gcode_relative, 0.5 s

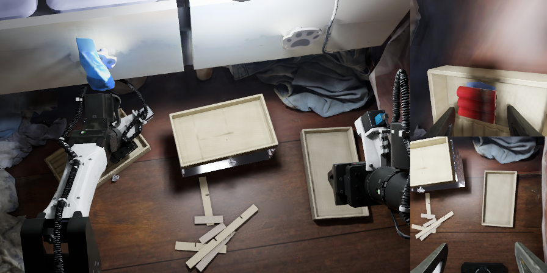R 265 -259 290, 40 5 -91, -2 -100 -6, 80. L 493 195 31, 38 -6 -92, -82 -49 -31, 60. Camera 143 26 967, 32 -5 -95, -14 -99 0

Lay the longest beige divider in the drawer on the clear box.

T1 G91 G1 X-8.1 Y45.0 Z-51.0 A3.4 B6.1 C-10.1 S61.0
T2 G91 G1 X-18.0 Y6.8 Z48.6 A-2.5 B1.8 C6.1 S60.3
